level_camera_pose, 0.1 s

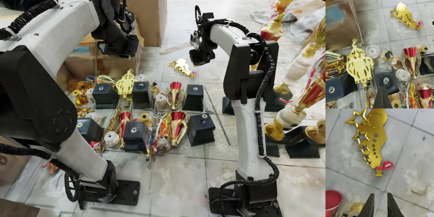R 149 447 636, -10 89 44, 96 -3 29, 19. L -128 306 497, 16 83 53, 96 -2 -27, 0. Camera 550, -3 78 63, 100 4 0
R537612409490589544596497529019 L468576374516583553596498473000

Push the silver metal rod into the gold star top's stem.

R539603399488591539596502526019 L473578383519580557596498471000
